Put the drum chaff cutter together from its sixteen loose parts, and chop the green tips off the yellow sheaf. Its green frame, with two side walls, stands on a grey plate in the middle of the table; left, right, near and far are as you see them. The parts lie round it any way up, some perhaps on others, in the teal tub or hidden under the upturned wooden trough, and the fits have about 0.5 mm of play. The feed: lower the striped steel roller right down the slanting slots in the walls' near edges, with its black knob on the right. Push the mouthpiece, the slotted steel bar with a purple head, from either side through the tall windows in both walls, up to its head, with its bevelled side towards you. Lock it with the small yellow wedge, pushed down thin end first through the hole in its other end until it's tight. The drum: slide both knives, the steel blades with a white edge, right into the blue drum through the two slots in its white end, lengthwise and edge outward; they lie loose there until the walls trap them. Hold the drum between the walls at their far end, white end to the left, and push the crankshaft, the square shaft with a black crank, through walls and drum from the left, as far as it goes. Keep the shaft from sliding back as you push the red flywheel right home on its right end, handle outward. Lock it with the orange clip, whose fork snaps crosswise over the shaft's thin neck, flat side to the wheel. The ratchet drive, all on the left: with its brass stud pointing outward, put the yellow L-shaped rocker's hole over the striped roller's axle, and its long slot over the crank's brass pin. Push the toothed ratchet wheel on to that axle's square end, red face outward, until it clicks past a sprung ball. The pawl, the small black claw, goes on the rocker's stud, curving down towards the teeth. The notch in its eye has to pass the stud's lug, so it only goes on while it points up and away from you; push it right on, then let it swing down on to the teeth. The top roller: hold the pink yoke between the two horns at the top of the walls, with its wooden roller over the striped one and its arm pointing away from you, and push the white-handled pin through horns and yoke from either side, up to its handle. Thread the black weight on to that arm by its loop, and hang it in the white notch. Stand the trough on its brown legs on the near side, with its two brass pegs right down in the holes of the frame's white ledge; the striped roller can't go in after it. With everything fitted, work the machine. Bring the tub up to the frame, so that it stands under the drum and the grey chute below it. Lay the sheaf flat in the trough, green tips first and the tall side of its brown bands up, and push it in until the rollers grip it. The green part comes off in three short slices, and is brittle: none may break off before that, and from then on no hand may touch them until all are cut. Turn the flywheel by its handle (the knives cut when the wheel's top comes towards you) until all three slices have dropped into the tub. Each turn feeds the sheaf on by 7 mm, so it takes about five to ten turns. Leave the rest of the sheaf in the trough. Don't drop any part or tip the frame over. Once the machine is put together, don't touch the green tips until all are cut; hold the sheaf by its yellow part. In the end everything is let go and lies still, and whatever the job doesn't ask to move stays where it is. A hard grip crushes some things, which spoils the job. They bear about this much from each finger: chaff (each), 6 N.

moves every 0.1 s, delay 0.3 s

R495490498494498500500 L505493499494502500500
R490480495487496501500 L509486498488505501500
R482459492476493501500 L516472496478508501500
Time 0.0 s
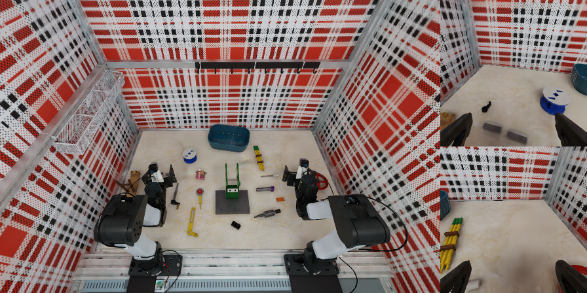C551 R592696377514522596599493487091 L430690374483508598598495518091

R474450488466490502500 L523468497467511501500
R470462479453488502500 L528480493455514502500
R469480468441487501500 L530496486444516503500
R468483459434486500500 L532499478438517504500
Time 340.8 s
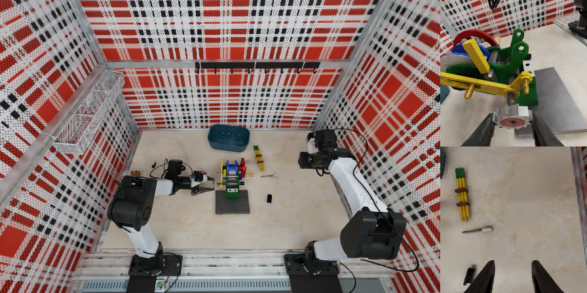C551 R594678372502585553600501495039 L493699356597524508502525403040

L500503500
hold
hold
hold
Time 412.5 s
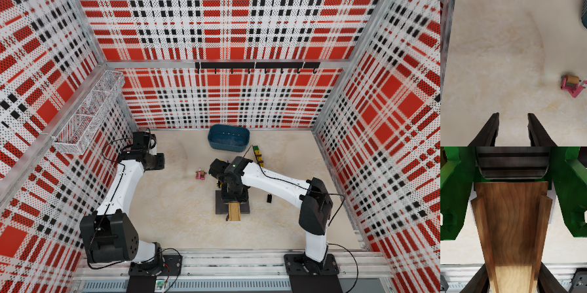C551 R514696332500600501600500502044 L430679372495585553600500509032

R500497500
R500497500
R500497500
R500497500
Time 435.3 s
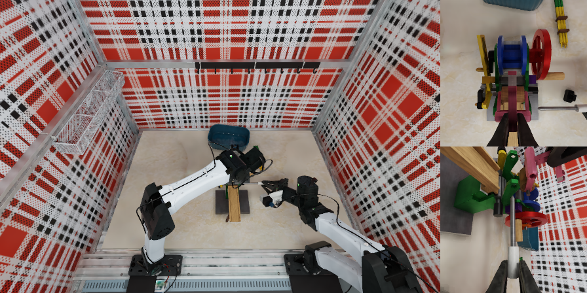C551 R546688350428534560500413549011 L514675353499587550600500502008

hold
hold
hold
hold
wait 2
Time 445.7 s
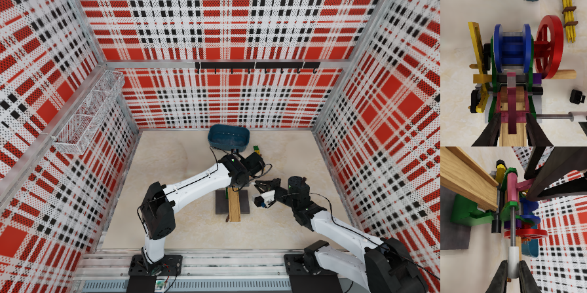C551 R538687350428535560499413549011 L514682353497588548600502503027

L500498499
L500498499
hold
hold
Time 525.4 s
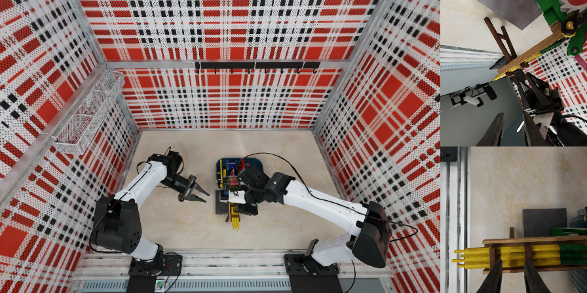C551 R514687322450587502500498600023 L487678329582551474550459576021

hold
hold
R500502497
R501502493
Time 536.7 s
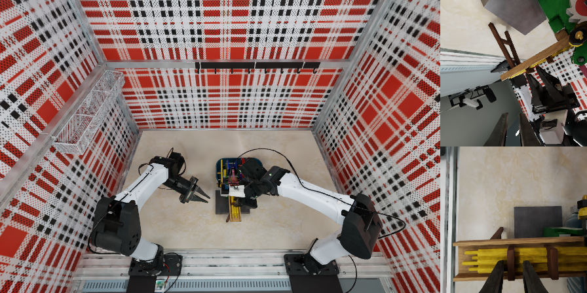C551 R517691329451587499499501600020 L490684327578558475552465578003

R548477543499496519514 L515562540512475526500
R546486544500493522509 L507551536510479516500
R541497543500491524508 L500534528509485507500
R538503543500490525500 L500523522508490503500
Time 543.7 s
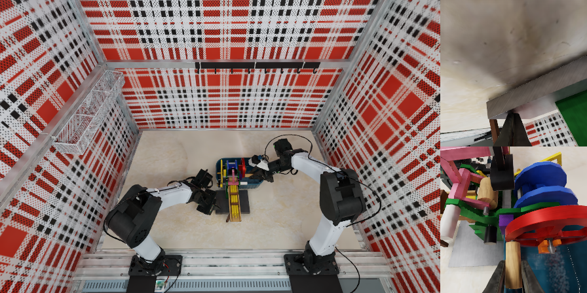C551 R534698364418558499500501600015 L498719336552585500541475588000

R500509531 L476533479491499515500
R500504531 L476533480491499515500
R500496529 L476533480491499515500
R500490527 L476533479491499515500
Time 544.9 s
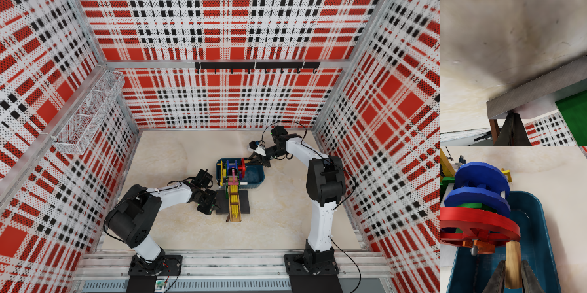C551 R534693383419559500500500600015 L498719336552585500541475588000

R499470476 L476533480491499515500
R499474470 L476533480491499515500
R499485466 L476533479491499515500
R500495467 L476533479491499515500
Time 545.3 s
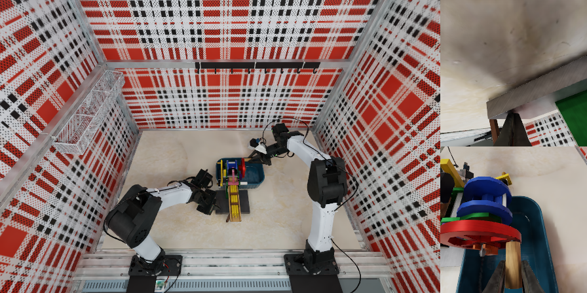C551 R534687380419558501500499600015 L498719336552585500541475588000

R500504469 L476533479491499515500
R500511472 L476533480491499515500
R499516479 L476533480491499515500
R499519484 L476533479491499515500
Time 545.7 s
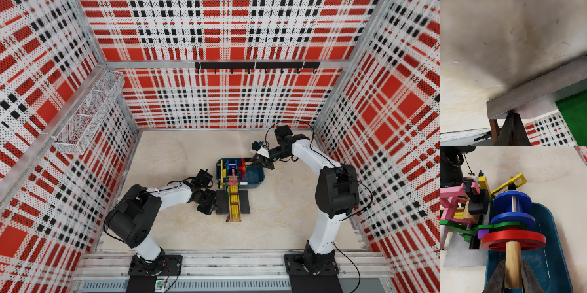C551 R534685370418558500500500600015 L498719336552585500541475588000

R499521492503500501490 L476533479491499515500
R499522496504500501490 L476533479491499515500
R500522503504500501490 L476533480491499515500
R500525507503500501490 L476533480491499515500
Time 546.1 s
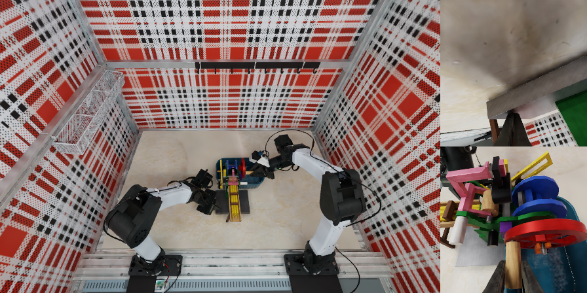C551 R534692363419558498500503600015 L498719336552585500541475588000

R500525514 L476533480491499515500
R501528520 L476533479491499515500
R501523526 L476533480491499515500
R500515529503500501490 L476533479491499515500
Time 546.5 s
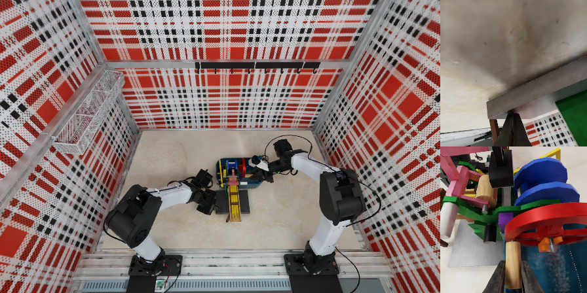C551 R534698364418558499500502600015 L498719336552585500541475588000

R500507530503499501490 L476533479491499515500
R500501531503499501490 L475533479491499515500
R500494530502499501490 L476533480491499515500
R500488527 L476533479491499515500
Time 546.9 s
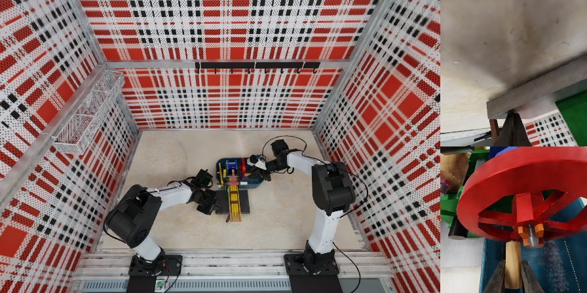C551 R534704372419558500501502600015 L498719336552585500541475588000

R501484521 L476533479491499515500
R501481516 L476533480491499515500
R501479510 L476533480491499515500
R501476506 L476533479491499515500
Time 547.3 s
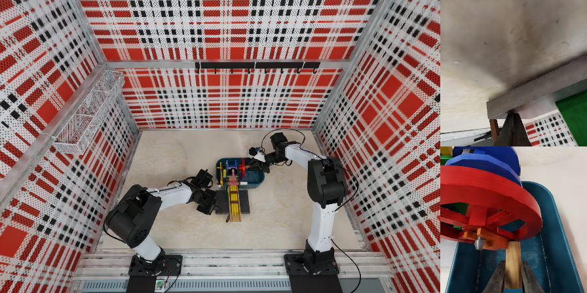C551 R534700381419558501501499600015 L498719336552585500541475588000

R500475500 L476533479491499515500
R499474495 L476533480491499515500
R499474488 L476533479491499515500
R498470481502499502490 L476533479491499515500
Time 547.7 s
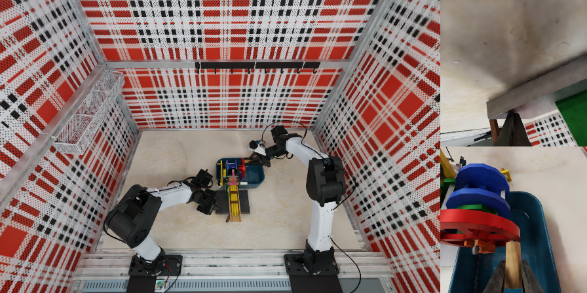C551 R534693383419559500500501600015 L498719336552585500541475588000

R499470475502499502490 L476533479491499515500
R499477473 L475533480491499515500
R499487475 L476533479491499515500
R499493484 L476533480491499515500
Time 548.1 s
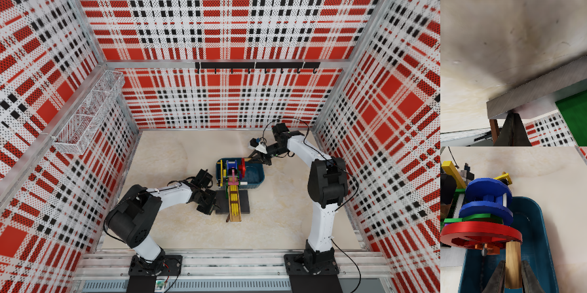C551 R534687380419558501500499600016 L498719336552585500541475588000

R499497487 L476533480491499515500
R499499488 L476533479491499515500
R499499486 L476533480491499515500
R499500485 L476533479491499515500
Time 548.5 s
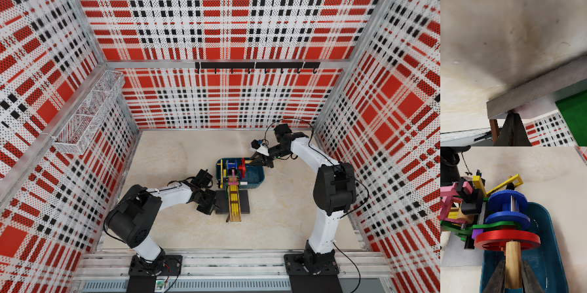C551 R534684375419558500500500600016 L498719336552585500541475588000

R499501486 L476533479491499515500
R499501487 L476533479491499515500
R499500491 L476533479491499515500
R499500494 L476533480491499515500
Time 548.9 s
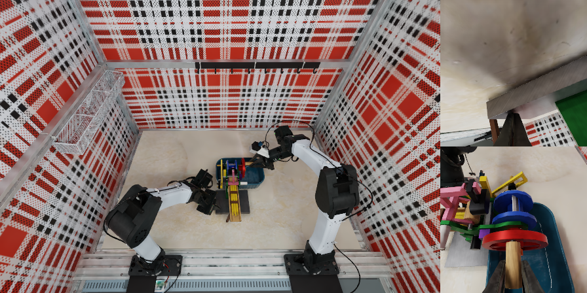C551 R534684372418558500500500600016 L498719336552585500541475588000

R499499497 L476533480491499515500
R499499497 L476533479491499515500
R499499497 L475533479491499515500
R499499497 L476533480491499515500
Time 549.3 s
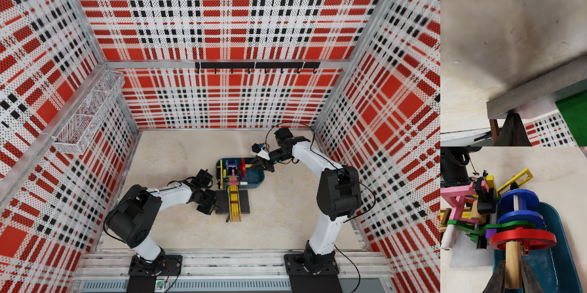C551 R534685370418558499500501600016 L498719336552585500541475588000

R499499498 L476533479491499515500
R499498499 L476533479491499515500
R499498500 L476533480491499515500
R499498500 L476533480491499515500
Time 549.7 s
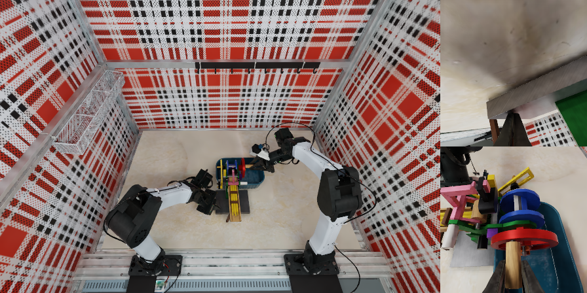C551 R534685369418558500500501600016 L498719336552585500541475588000

R499498500 L476533479491499515500
R499498500 L475533480491499515500
R499498500 L475533479491499515500
R499498500 L476533479491499515500
R499498500 L476533480491499515500
L476533479491499515500
R499498500 L476533479491499515500
L476533480491499515500
L476533479491499515500
L476533480491499515500
L476533480491499515500
L476533480491499515500
L476533479491499515500
L476533480491499515500
L476533480491499515500
L476533479491499515500
R500504492 L476533479491499515500
R500510484 L476533479491499515500
R500518481 L476533480491499515500
R500524483 L476533480491499515500
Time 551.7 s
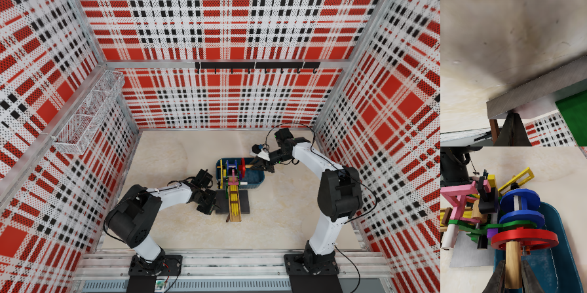C551 R534685369418558500500500600016 L498719336552585500541475588000

R500527491 L476533479491499515500
R500530495 L476533479491499515500
R501531502 L476533480491499515500
R502533508 L475533480491499515500
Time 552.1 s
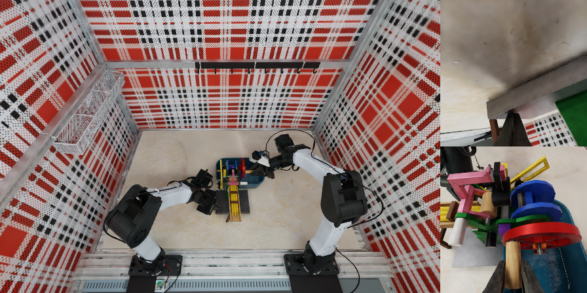C551 R534691364418558501500499600016 L498719336552585500541475588000

R502534516 L476533480491499515500
R502536523 L476533479491499515500
R502529531 L476533479491499515500
R502520535 L476533479491499515500
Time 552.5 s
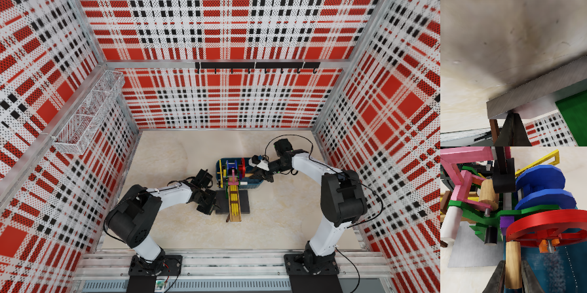C551 R534697364418558500500500600016 L498719336552585500541475588000

R502509537503500501490 L476533479491499515500
R502502538503500501490 L476533479491499515500
R501494536503500501490 L476533479491499515500
R501487533502500502490 L476533479491499515500
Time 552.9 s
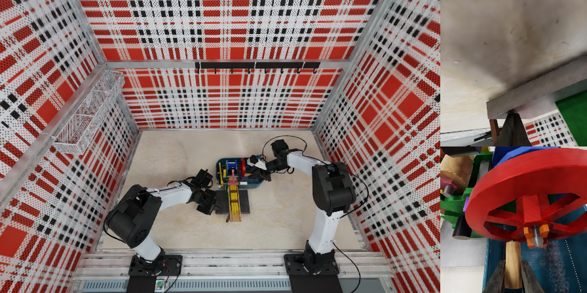C551 R534704372419558499500502600016 L498719336552585500541475588000

R501481524 L476533480491499515500
R501480516 L475533480491499515500
R501484506495500501490 L476533480491499515500
R502485502495500501490 L476533479491499515500
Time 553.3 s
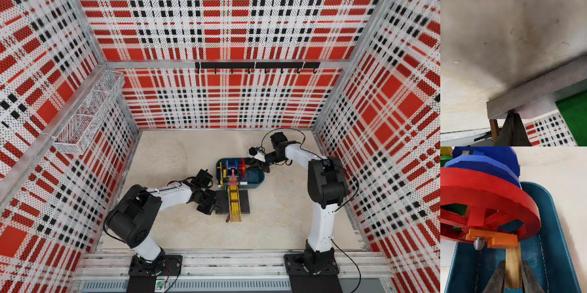C551 R534697383419558503500495600015 L498719336552585500541475588000

R501486497495500501490 L476533479491499515500
R500482493496500501490 L476533479491499515500
R500481487 L476533479491499515500
R500478480 L476533480491499515500
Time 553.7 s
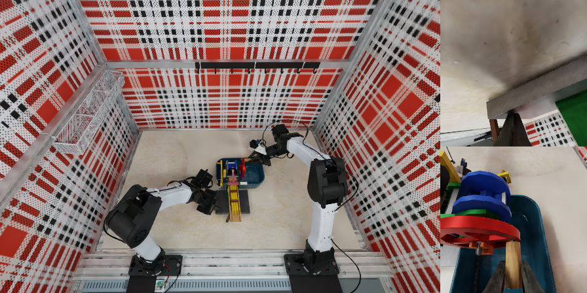C551 R534691383419558501500498600015 L498719336552585500541475588000

R500481474 L476533479491499515500
R500488471 L475533479491499515500
R500498472 L476533480491499515500
R500504474 L476533480491499515500
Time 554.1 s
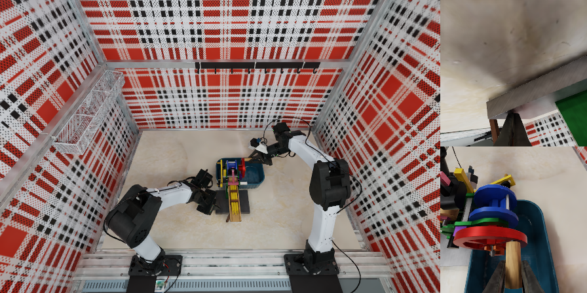C551 R534685378419558501499498600015 L498719336552585500541475588000

R500510477 L476533479491499515500
R500514480 L476533479491499515500
R500519484 L476533479491499515500
R500523487 L476533480491499515500
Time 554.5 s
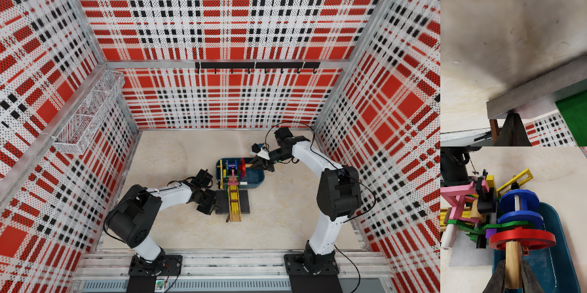C551 R534686368419558500500500600015 L498719336552585500541475588000

R500527492 L475533479491499515500
R500531497 L476533479491499515500
R501532504 L476533480491499515500
R502534511 L476533480491499515500
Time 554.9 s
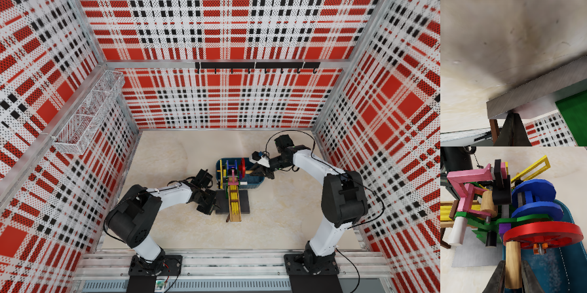C551 R534692364418558501500498600016 L498719336552585500541475588000

R502535519 L476533479491499515500
R502534526 L476533479491499515500
R502525533 L476533479491499515500
R502516535 L476533479491499515500
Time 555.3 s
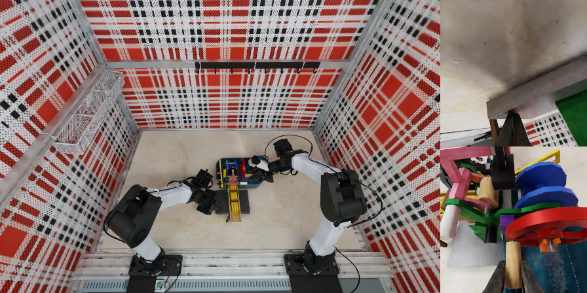C551 R534698364419558500500501600016 L498719336552585500541475588000

R502507537503500501490 L476533479491499515500
R502499537503500502490 L475533480491499515500
R502491534503500502490 L476533480491499515500
R501485531 L476533479491499515500
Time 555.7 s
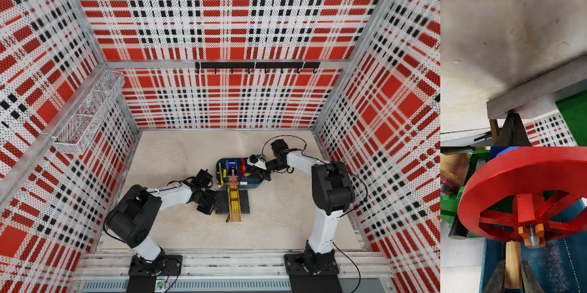C551 R534704372419559499500502600016 L498719336552585500541475588000

R501480522 L475533479491499515500
R501480514497499502490 L476533479491499515500
R501483504494499501490 L476533479491499515500
R501485500494500501490 L476533479491499515500
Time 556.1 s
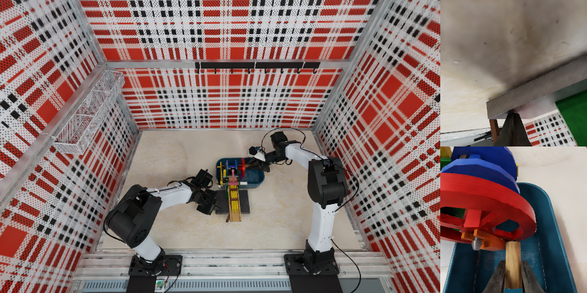C551 R534697383419558504501495600015 L498719336552585500541475588000

R501485495496500501490 L475533479491499515500
R500483491497500501490 L476533479491499515500
R500485493 L476533479491499515500
R500488494 L475533479491499515500
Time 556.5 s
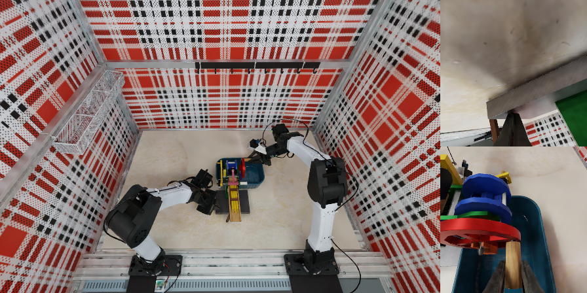C551 R534690383419558501500498600015 L498719336552585500541475588000

R500493497 L476533479491499515500
R500497500 L476533479491499515500
R500498500 L476533479491499515500
R500498500 L476533479491499515500
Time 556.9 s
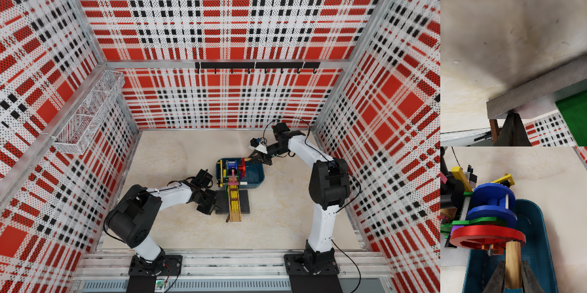C551 R534688381419558500499498600015 L498719336552585500541475588000

R500498501 L476533480491499515500
R500498501 L475533480491499515500
R499499501 L476533479491499515500
R499499502 L476533479491499515500
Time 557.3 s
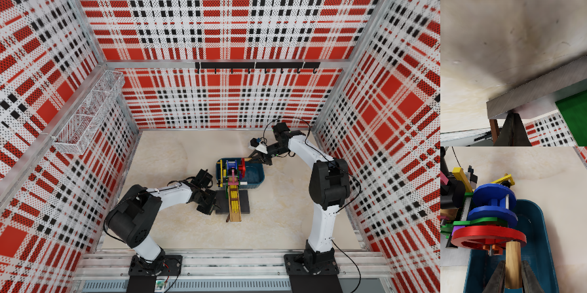C551 R534687380419558500500500600015 L498719336552585500541475588000

R499500502 L476533480491499515500
R499499502 L475533480491499515500
R499500502 L475533479491499515500
R500500502 L476533480491499515500
R499499502 L476533479491499515500
R499500502 L476533479491499515500
R499500502 L475533479491499515500
R500495494 L476533479491499515500
R500490486 L476533479491499515500
R500489477 L476533480491499515500
R500488469 L475533479491499515500
R500495465 L476533479491499515500
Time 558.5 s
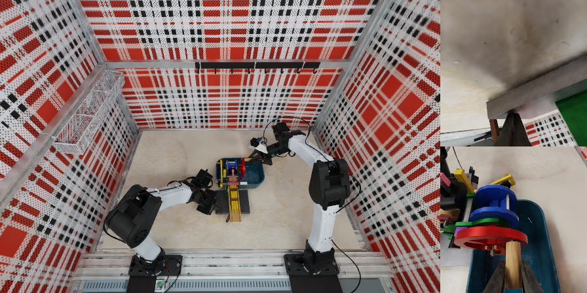C551 R534687380419558500500500600015 L498719336552585500541475588000

R500503465 L476533480491499515500
R500512469 L476533480491499515500
R500518471 L476533479491499515500
R500524476 L476533479491499515500
